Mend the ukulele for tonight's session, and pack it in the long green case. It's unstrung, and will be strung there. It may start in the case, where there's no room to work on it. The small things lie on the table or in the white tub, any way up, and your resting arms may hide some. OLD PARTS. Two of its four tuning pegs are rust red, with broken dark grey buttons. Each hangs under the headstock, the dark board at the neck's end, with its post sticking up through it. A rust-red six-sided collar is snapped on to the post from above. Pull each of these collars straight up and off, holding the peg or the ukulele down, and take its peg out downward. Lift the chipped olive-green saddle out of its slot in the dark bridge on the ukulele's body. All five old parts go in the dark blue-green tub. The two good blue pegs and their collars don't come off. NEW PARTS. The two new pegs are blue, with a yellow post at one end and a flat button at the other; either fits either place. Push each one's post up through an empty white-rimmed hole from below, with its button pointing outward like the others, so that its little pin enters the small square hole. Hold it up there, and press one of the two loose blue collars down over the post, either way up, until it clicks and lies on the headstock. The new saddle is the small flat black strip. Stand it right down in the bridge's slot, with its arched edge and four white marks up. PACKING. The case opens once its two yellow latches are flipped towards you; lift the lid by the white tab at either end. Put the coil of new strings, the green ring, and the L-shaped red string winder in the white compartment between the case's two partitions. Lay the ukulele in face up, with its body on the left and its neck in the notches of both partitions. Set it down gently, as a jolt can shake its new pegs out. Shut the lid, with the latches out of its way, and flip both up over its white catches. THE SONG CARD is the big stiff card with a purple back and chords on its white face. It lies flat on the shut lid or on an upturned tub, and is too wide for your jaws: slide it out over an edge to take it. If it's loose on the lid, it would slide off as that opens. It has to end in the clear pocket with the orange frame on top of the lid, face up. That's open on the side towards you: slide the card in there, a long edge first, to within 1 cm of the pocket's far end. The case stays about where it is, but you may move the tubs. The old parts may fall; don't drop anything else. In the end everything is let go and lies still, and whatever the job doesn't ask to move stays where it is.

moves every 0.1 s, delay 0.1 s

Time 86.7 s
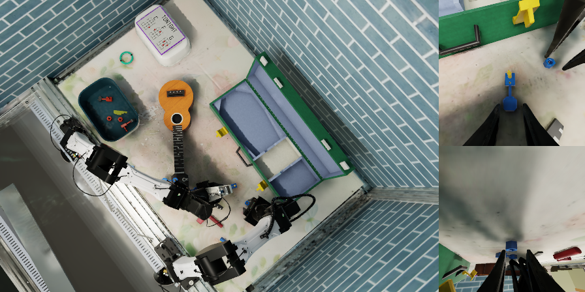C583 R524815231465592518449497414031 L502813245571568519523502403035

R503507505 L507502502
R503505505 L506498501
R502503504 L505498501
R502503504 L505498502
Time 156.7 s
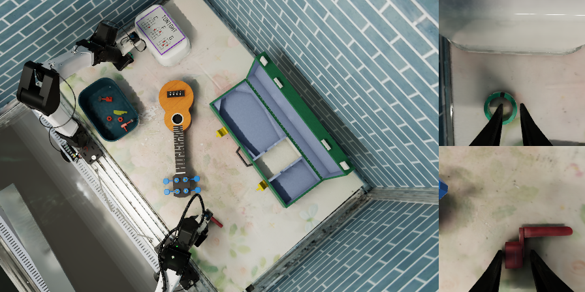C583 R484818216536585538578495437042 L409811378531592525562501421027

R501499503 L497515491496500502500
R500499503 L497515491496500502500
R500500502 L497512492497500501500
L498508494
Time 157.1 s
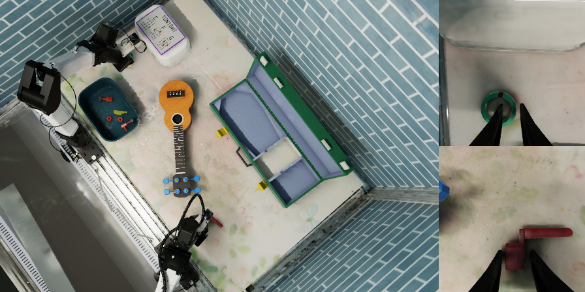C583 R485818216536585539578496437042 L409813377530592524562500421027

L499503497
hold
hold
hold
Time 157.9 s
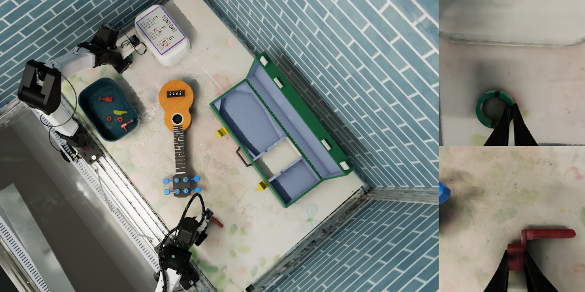C583 R485818217536584539578496437022 L408815376530593523562499421008

R500500499499500500479 L500500500500500501493
L500500500500500501493
R500492499
R500484499
R500480499 L499492500
R501477501 L499484500
R507477505496499500490 L499480501
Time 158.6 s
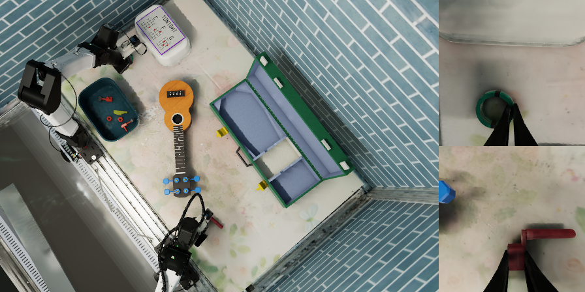C583 R485815216536585538578495437022 L409815375530593522562499421008

R514477508491498501490 L500475502
R522476514486495502490 L511466492501502500493
R527476518485492503490 L522459481501505500493
R530476522485487503490 L534453466501510501493
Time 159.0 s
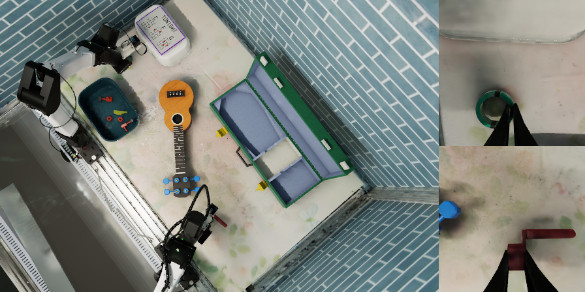C583 R490809219534590528578490439022 L410812373528594519561497420008

R531476524486484504490 L539451457500512502493
R532476525487481504490 L540453450499513503493
R533477525487479505490 L540456447499513504493
R533479524488477506490 L540460444499513504493
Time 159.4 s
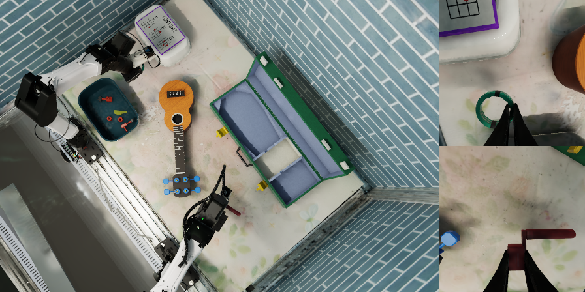C583 R502802228528594517585484450022 L425800358529595513546498411008

R533480524489475506490 L540462442499513504493
R531482523491474506490 L540466442500513503493
R530484523493473507490 L540469442501512502493
R530486524495473508490 L541478442500511502493
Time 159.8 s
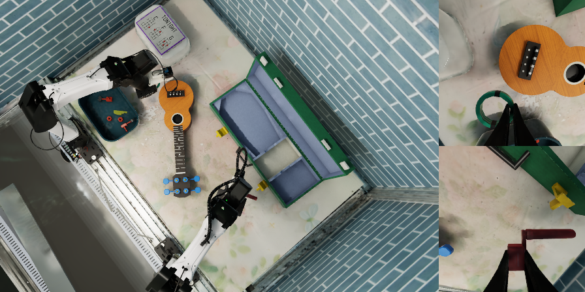C583 R516796240522597514594483471022 L441791338529596506527498404008

R530488525497472509490 L542487443500510503493
R528491525499472509490 L543498444500509503493
R526493525500471509490 L544503444501508502493
R525494525502471508490 L544504445501507500493
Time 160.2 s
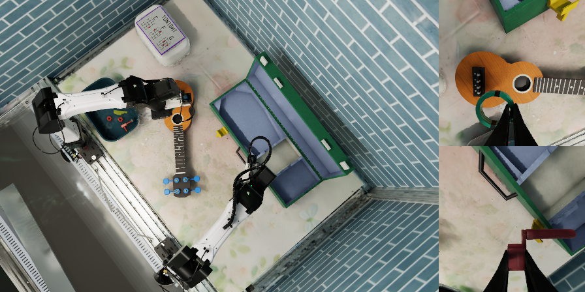C583 R531793251514598516599486495022 L456788316527596500510497401008

R524494526504471507490 L547504447502506497493
R523495525506472506490 L548505449502504495493
R521495525508473505490 L549505451502503493493
R518496523508475503490 L548505456502501491493
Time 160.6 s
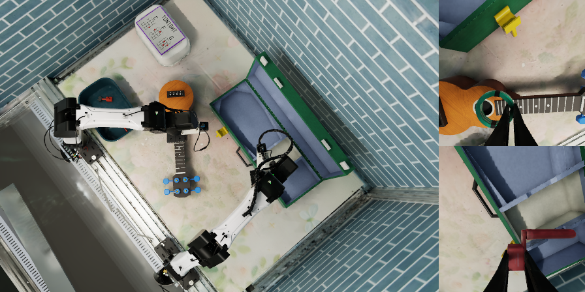C583 R543792263508597524597487519022 L470793296526596497499498400008

R516496521509476502490 L546504461502500489493
R511497516508480502490 L540505470501499489493
R508497513507483501490 L536505476501498490493
R500497505504488503490 L527510489501498492493
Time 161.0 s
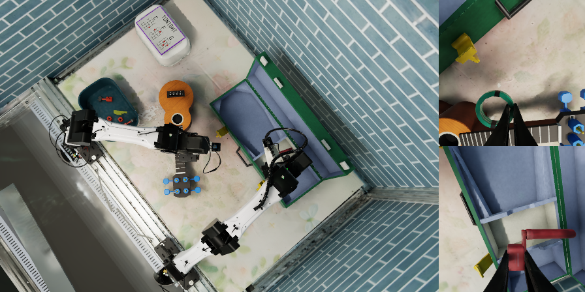C583 R552792272505594534591481538022 L480799281531595496495498400008

R495497501503492504490 L520515498501498493493
R492507497500496506490 L514518503501498494493
R492517496498498507490 L509522505502498496493
R493526495496499509490 L507523505502498497493
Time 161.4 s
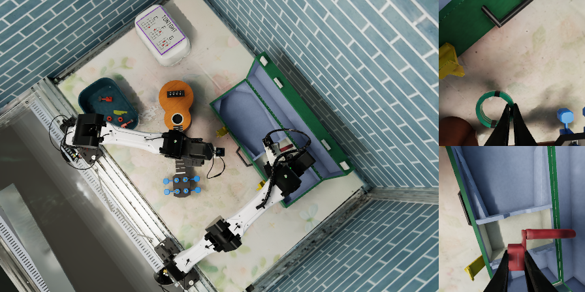C583 R553792273503593536588480543022 L484804278535594496495498400008

R493533496495499510490 L506521505502498497493
R493536496495499510490 L506516504502498497493
R494530496496499509490 L507512504501499497493
R495524496497499508490 L507510504501499497493
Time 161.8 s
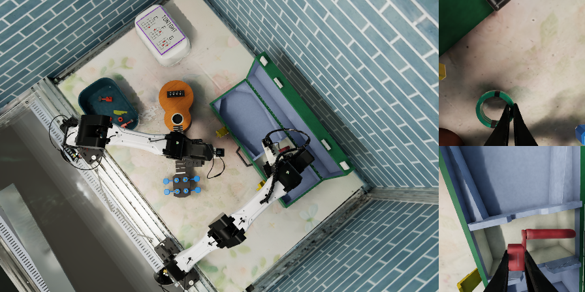C583 R552803273497595531589488545022 L484811278535594497496498400008

R496523497497500507490 L505511504
R495516497498500506490 L503508504
R494507496498500505490 L503505504
R496499496500500504490 L503502504
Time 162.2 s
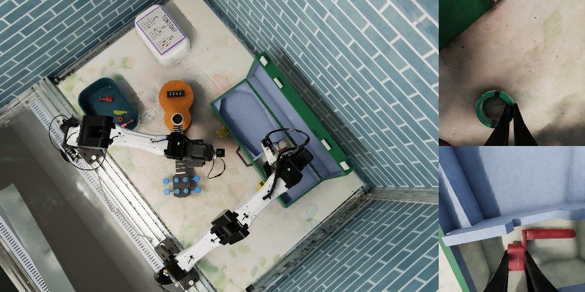C583 R552810273494596528589493545022 L485814278536593497496498400008

R496498495500500504490 L503501504
R495499495499500504490 L502501504
R495499495499500504490 L502502504
R495499497500500504490 L502502504
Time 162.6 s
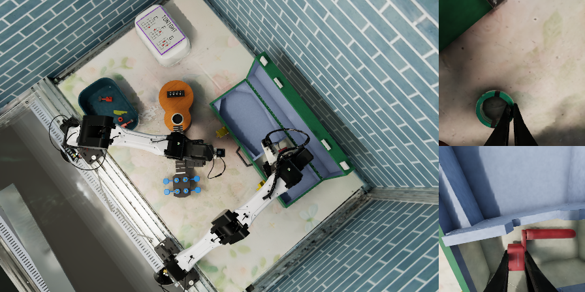C583 R552810273494596528589493545022 L485814278537593497496498400008

R495500497500500504490 L501502503
R497501498 L500501502
hold
hold
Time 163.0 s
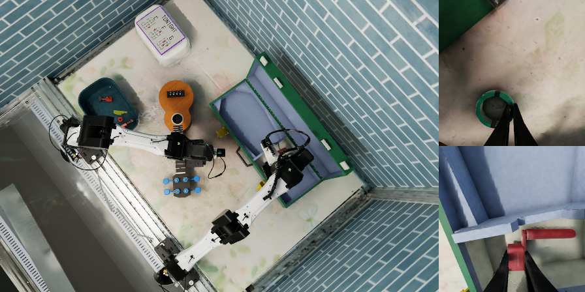C583 R551810272491596527589496545022 L486814279537593498496499400008

hold
hold
hold
R501499501500500499514 L500500500500500500540
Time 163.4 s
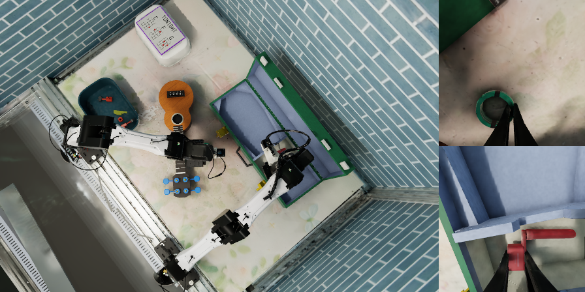C583 R551810272490596528589496545022 L486814279537593498496499400008

R501500501500500499510 L500500500500500500540
R500500501500500499509 L500500500500500500530
hold
hold
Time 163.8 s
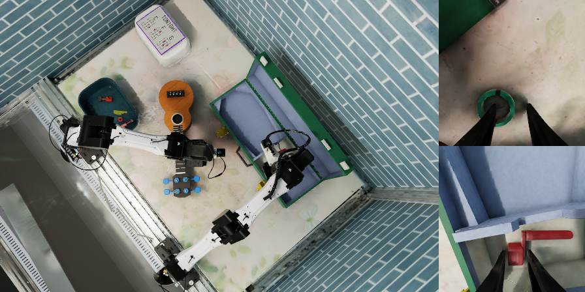C583 R551810272490596528589496545032 L486814279537593498496499400048

hold
hold
hold
R501484499502500497500 L499494500
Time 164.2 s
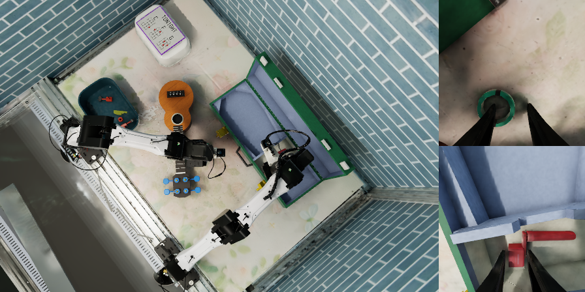C583 R551810272490596527589496545032 L486814279537593498496499400049

R502468500505500495500 L498488500
R502452501507500493500 L497483500
R504437503510500490500 L497477500
R503439503510500490500 L497471500
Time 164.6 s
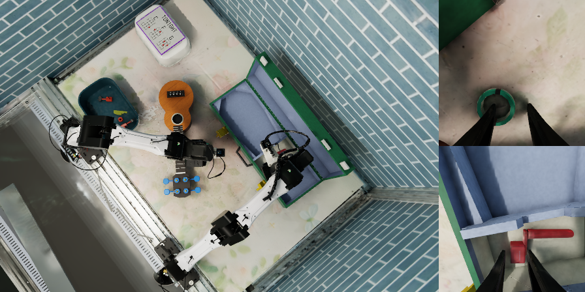C583 R550807272492595529589494545032 L485815279536593498496500400049

R501449502509500492500 L499464500
R494467502506501496500 L500458516501499496500
R487480503504503499500 L502452531501498494500
R479488505503505501500 L501450551502497492500
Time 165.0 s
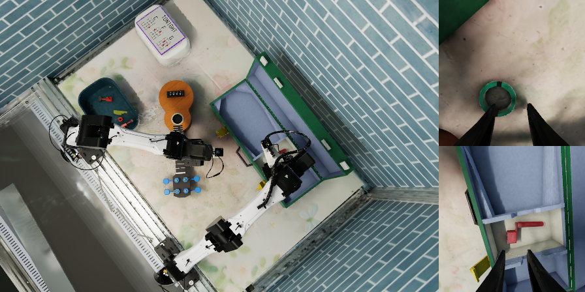C583 R550794272498594534589486544032 L483812280533594499497500400049

R475488508503507500500 L499452565503497492500
R471487513505507499500 L494458572504497493500
R470487516506508498500 L490465572504497494500
R471490515506510498500 L487469572503497495500
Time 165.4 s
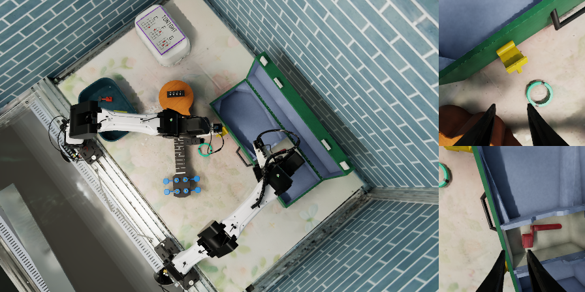C583 R541796271495595532591491540032 L483802302539592505506503400049

R473492515507511498500 L487470572503497495500
R473494516507512498500 L486470573502495494500
R474495516508512498500 L486469573502495494500
R474496518508512497500 L486468572501493493500
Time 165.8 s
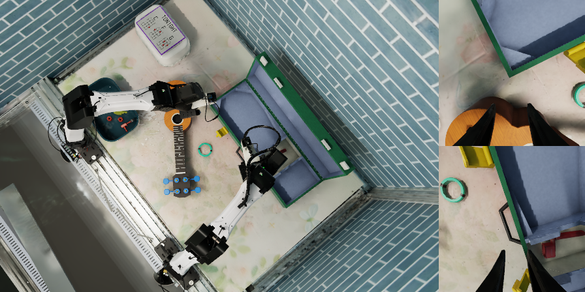C583 R529799272495594533594494532032 L478799328540591512516506401049

R474496518509513497500 L487467573500492492500
R475496519509513497500 L488468573500491491500
R476497519510513497500 L487473573499491492500
R478497520510512497500 L486481572498491494500
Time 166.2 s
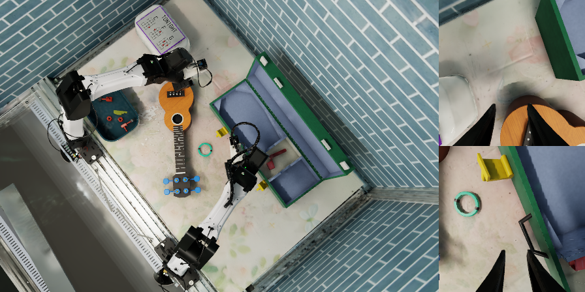C583 R517803274496593536597495523032 L471794354542589519531506405049

R478498520511512497500 L485489572497490495500
R479498522511512497500 L484493570498490495500
R480498522512512498500 L484493569498491495500
R482497523512511498500 L485491566499492494500
